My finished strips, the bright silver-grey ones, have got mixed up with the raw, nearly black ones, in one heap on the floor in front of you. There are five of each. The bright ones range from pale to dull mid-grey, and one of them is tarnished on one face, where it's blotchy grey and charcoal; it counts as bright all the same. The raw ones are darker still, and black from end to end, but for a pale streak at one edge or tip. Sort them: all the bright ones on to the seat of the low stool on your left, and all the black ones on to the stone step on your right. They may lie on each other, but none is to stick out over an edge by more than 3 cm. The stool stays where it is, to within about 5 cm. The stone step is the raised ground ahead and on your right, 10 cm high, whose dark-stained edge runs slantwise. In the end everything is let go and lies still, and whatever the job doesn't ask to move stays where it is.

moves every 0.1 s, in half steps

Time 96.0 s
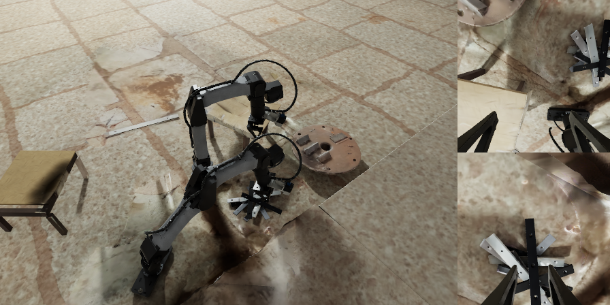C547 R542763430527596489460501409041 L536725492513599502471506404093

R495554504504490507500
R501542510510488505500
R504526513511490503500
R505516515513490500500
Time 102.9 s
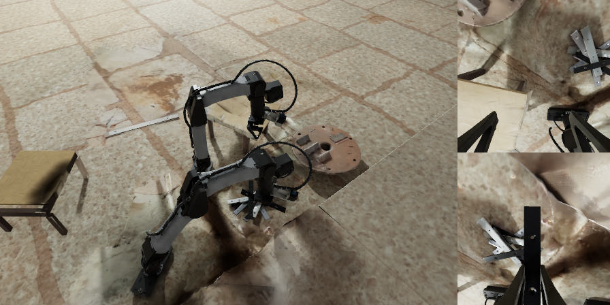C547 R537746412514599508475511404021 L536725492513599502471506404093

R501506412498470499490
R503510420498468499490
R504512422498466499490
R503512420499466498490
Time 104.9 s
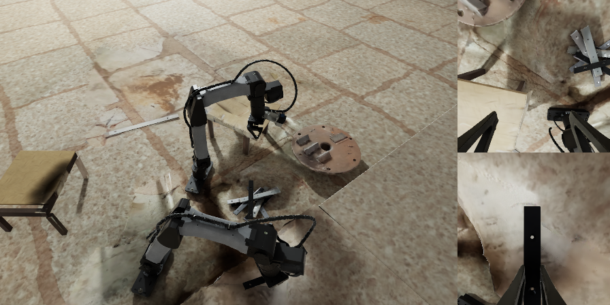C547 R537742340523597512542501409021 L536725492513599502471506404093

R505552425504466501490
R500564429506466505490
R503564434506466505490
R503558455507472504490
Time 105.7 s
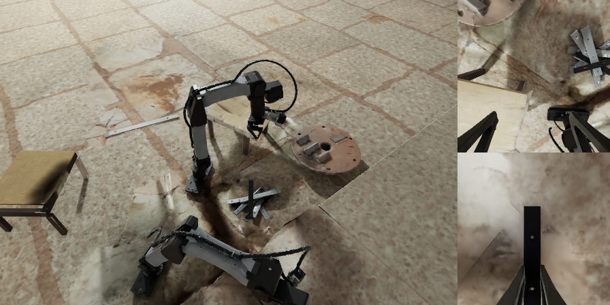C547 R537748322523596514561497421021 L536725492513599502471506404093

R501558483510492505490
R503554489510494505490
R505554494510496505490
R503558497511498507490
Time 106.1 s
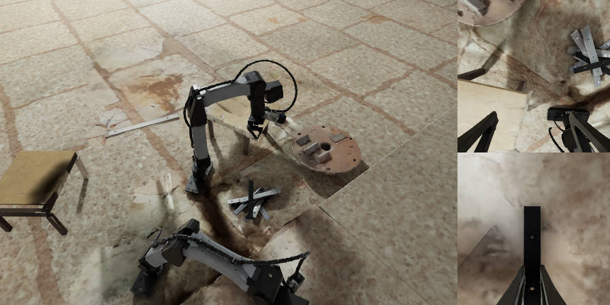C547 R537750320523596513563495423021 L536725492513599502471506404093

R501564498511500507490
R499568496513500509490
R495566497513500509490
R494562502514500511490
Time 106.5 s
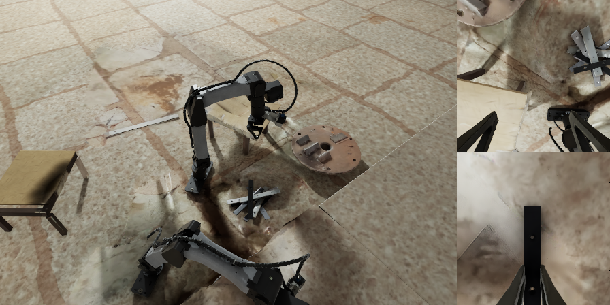C547 R538751319525596513564494423021 L536725492513599502471506404093

R493560504514502511490
R493558506514502511490
R494558508514502511490
R492558509514502511490
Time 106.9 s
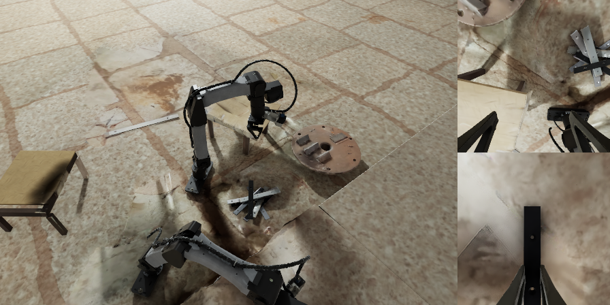C547 R538753319524596514564496423021 L536725492513599502471506404093

R492550507512502511490
R495532504509502508490
R494528502503500510490
R493526498498500509490
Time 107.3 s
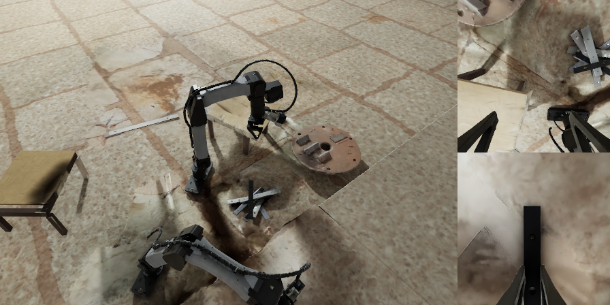C547 R538755319525595520563500422021 L536725492513599502471506404093

R496524499497500509490
R495524497497500509490
R495524497497500509490
R495522497496500507490
R496522499496500507490
R496522499496500507490
R494522500497500509490
R494522500497500509490
R494522500497500509490
R496522499497500509490
R496520499496500507490
R496520499496500507490
R496520499496500507490
R496520499497500509514
R494520500497500509512
R496520499496500507511
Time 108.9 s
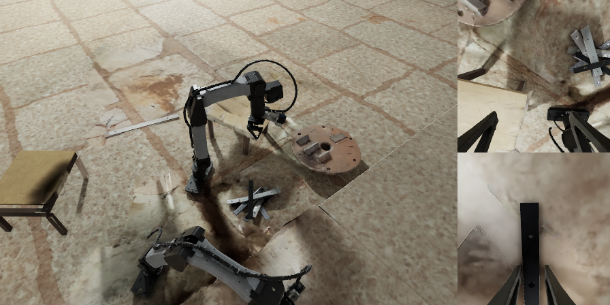C547 R538757318523596519562500422033 L536725492513599502471506404093

R495508504
R495508506
R495508506
R495496506
R495484506
R495460506
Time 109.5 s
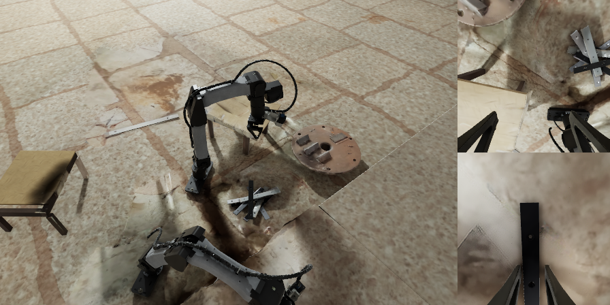C547 R538757318522596518563500422033 L536725492513599502471506404093

R495436504
R492428528500496500508
R489420553499490496508
R485428582499486496505
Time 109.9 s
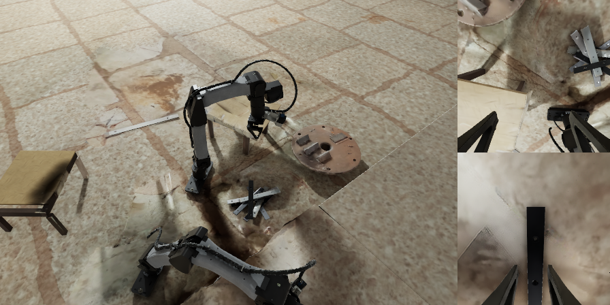C547 R538756321516597518565503424040 L536725492513599502471506404093

R484424594496482493500
R481422598495482489500
R484426593494484487500
R488428585493486483500
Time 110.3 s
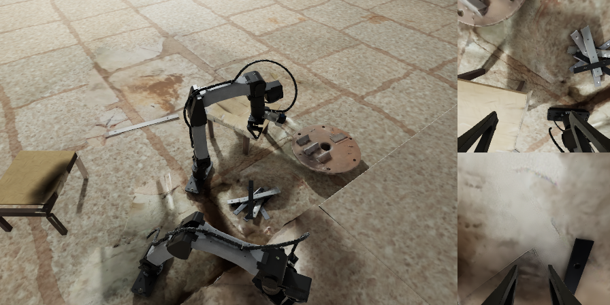C547 R535754338509598519574506433041 L536725492513599502471506404093

R495430581492486481500
R497434580494486481500
R498436582494486481500
R497438580494486481500
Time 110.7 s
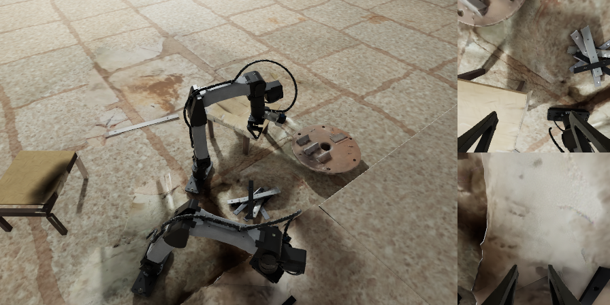C547 R533753352507598517580504441041 L536725492513599502471506404093

R495438581495486483500
R498438582497486482500
R496440583497486482500
R494442583499486482500
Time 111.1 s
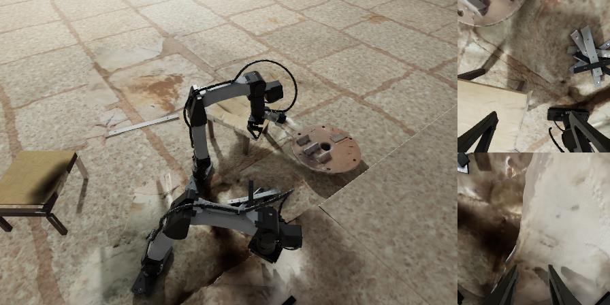C547 R532753366505599514587503450041 L536725492513599502471506404093

R493442581499486482500
R495442581501486483500
R495442581501486483500
R494444583501486483500
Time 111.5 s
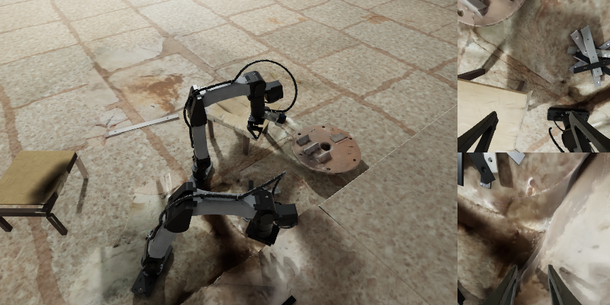C547 R530754380503599512592502460041 L536725492513599502471506404093

R494446585502486485500
R496448585502486485500
R499448582504486484500
R502452583504486486500
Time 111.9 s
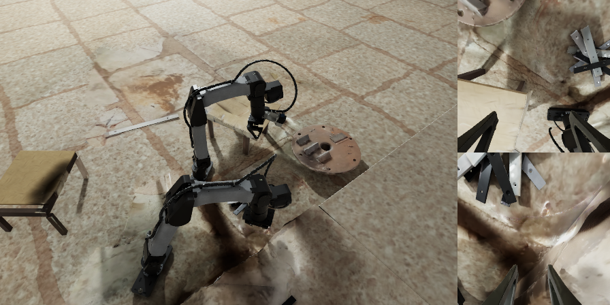C547 R528753394504599511595500470041 L536725492513599502471506404093

R502458583505486488500
R501468585504486493500
R496470585503486495500
R496468585505486494500
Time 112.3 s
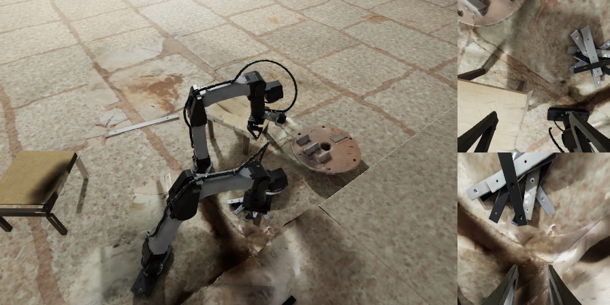C547 R528754409503600509598499481041 L536725492513599502471506404093

R494466583505486494500
R491468582505486494500
R493470581505486494500
R493468554505492496500
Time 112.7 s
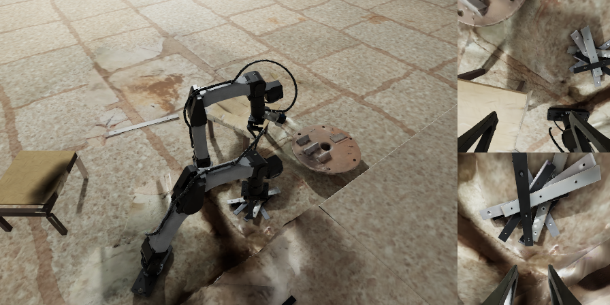C547 R527756423502600508600499491041 L536725492513599502471506404093

R495468547505494496500
R496466541505496496500
R499466544507496496500
R496466535507496496500
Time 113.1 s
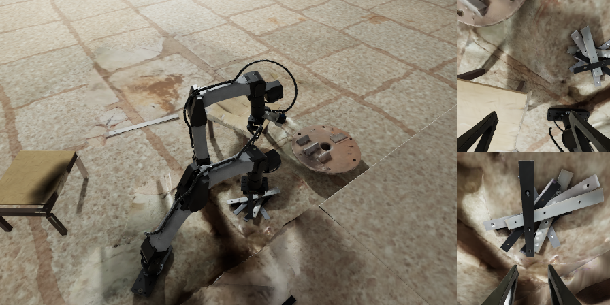C547 R526758429501600507600499495041 L536725492513599502471506404093

R495468531507498496500
R497470524507500496500
R501470523509502495500
R502470522508502493500
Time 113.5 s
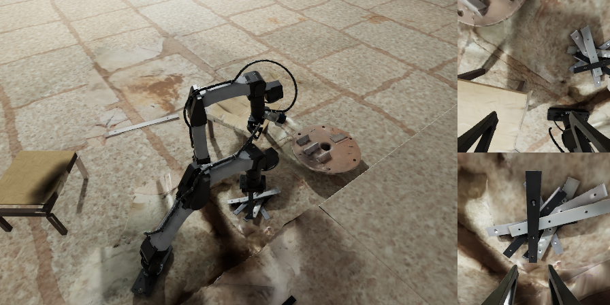C547 R525760432500600506600501496041 L536725492513599502471506404093

R502468522508500493500
R506466525510500493500
R508466527510500493500
R507464523510502493500
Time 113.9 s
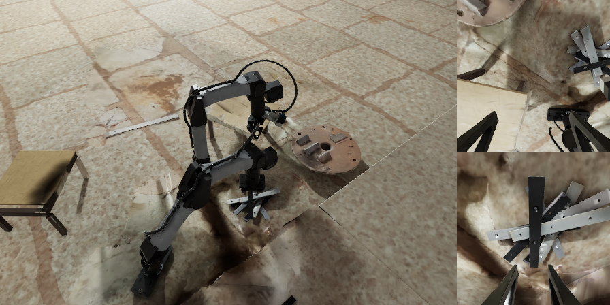C547 R525761435499600506600501497041 L536725492513599502471506404093

R507462517510502493500
R505458511510502493500
R507458510510502493500
R507458510510502493500
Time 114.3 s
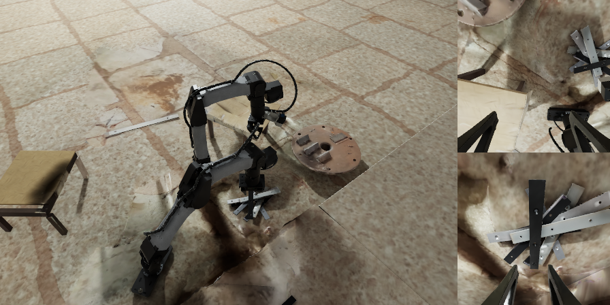C547 R525761435499600506600501497041 L536725492513599502471506404093

R507458510510502493500
R505460509510502493500
R502466506509502495500
R499470504507500496500
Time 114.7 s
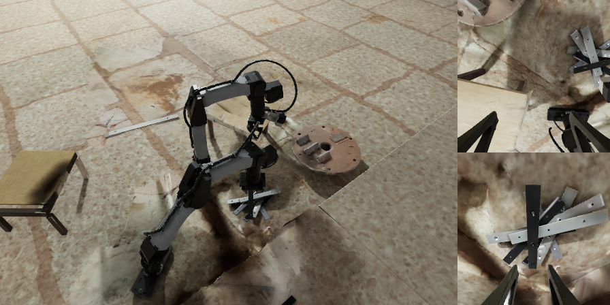C547 R525760436501600508600500496041 L536725492513599502471506404093

R499472504507500496500
R501474502505500496500
R501482502
R500494500
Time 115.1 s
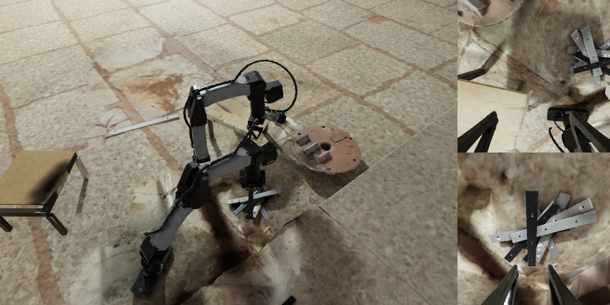C547 R526756437503599511600497496041 L536725492513599502471506404093

R499502498
R499504496
R499504496
R499504498
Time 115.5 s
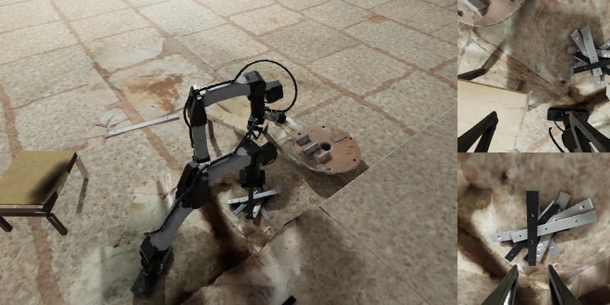C547 R525756437503599510600498496041 L536725492513599502471506404093

R500504500
R500504500
R502504499
R502506499
R500506500
R500520515
R500534527502500499500
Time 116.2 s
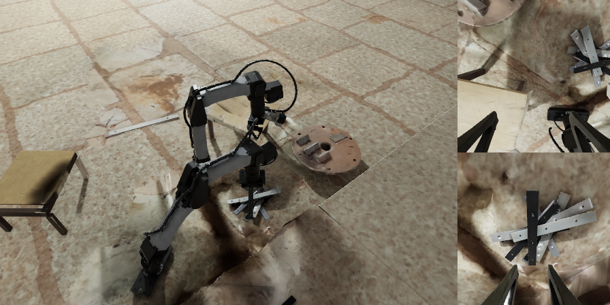C547 R525756437503599511600498496041 L536725492513599502471506404093

R503548537502502501500
R502562543
R502578541
R503580537499504504500
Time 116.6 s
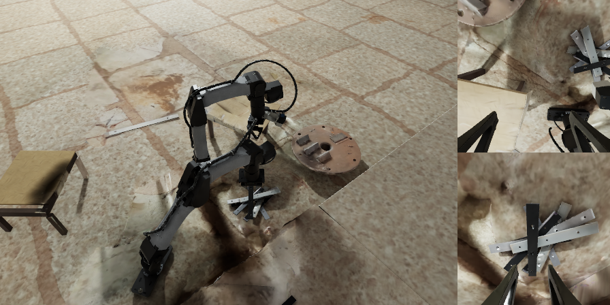C547 R526760442503599512600497496041 L536725492513599502471506404093

R502564527
R501558518
R499558511
R498562507
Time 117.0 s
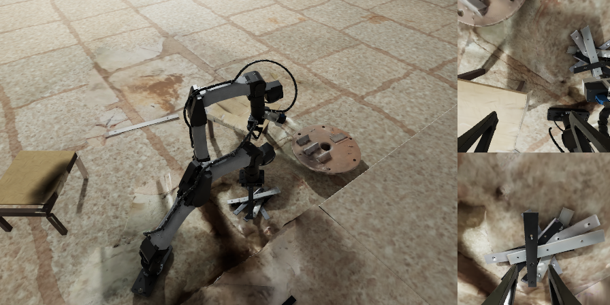C547 R526765444504599513600497494041 L536725492513599502471506404093

R498556507
R498552507
R496554507
R493558506497500505500
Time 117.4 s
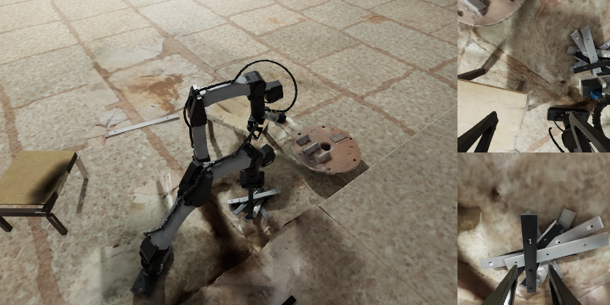C547 R527767445505599513600496494041 L536725492513599502471506404093

R493554504497500505500
R493552504497500505500
R493548506497500505500
R493544506
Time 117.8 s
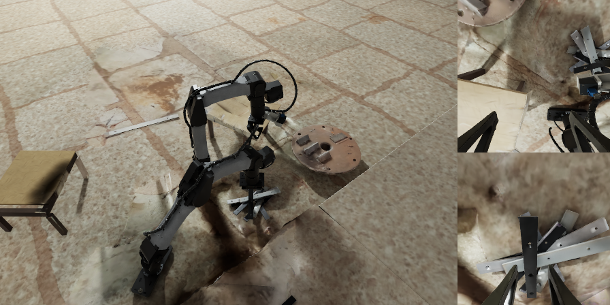C547 R527769445505599514600496494041 L536725492513599502471506404093

R493542504497498505500
R490542503496498507500
R490542501496498507500
R490542501496498507500
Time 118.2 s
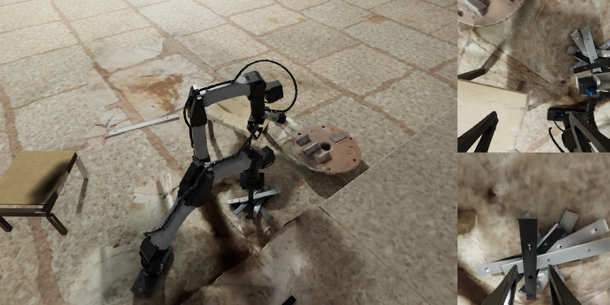C547 R527769445505599514600496494041 L536725492513599502471506404093

R492540502495498506500
R492534500495500506500
R494524500
R496508499
